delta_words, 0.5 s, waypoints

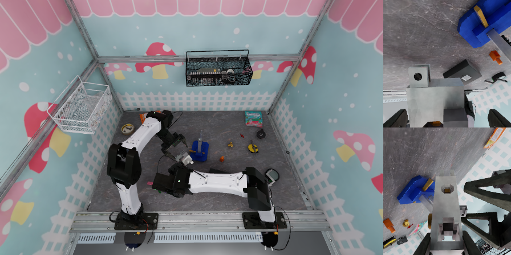R -46 710 340, 1 55 83, -60 -66 45, 31. L -61 722 421, 52 83 -21, 73 -31 61, 84. Camera 876, 0 78 63, 100 0 0

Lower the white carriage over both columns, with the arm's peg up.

R right 4 up 27 away 13 tipnear 1 cw 9 tipleft 18 close 13 L left 10 up 37 away 30 tipaway 10 cw 1 tipright 4 open 1
